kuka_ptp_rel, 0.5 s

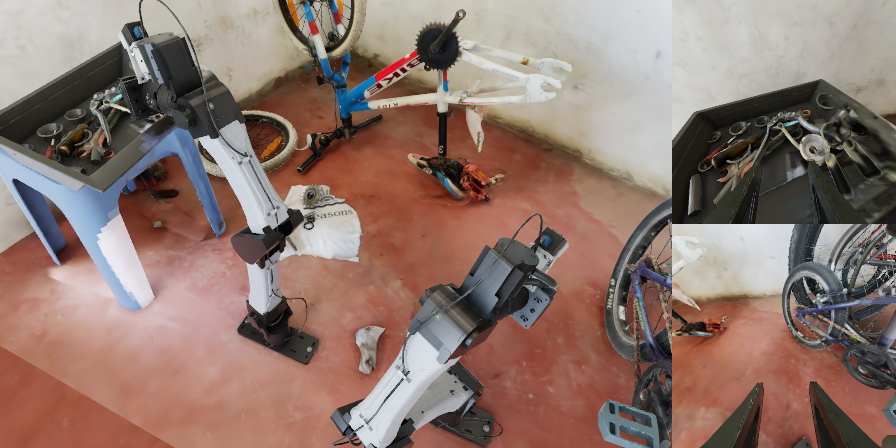R joints -28 31 83 -75 1 0, 107 -268 386, 81 -44 -39, -47 -88 1, 45. L joints 76 84 143 -72 3 6, 84 502 564, 28 93 -22, 94 -31 -10, 44. Camera -431 -162 983, 62 30 -72, 43 -90 -1

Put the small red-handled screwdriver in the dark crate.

L: PTP_REL {A1 -2.42, A2 -1.29, A3 -2.21, A4 0.35, A5 -1.12, A6 -4.17}
L: GRIP(44.7)
